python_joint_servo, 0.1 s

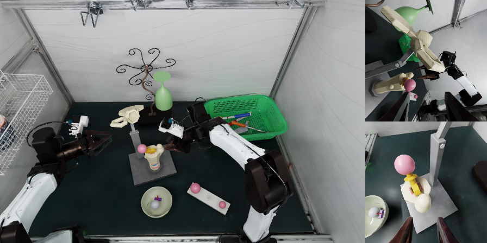R joints 27 100 79 -34 -42 -41, 335 -12 185, 9 78 -62, 99 -13 -3, 35. L joints 9 64 38 13 69 -56, 305 199 271, 50 -86 -8, -27 -25 93, 53. Camera -140 -65 878, 65 0 -76, -1 -100 0
right.servo_j([0.469, 1.743, 1.379, -0.590, -0.724, -0.720])
right.gripper.move(0.035)
left.servo_j([0.164, 1.125, 0.667, 0.222, 1.199, -0.977])
left.gripper.move(0.053)

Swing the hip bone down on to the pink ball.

right.gripper.move(0.034)
left.servo_j([0.184, 1.108, 0.738, 0.070, 1.160, -1.185])
left.gripper.move(0.054)
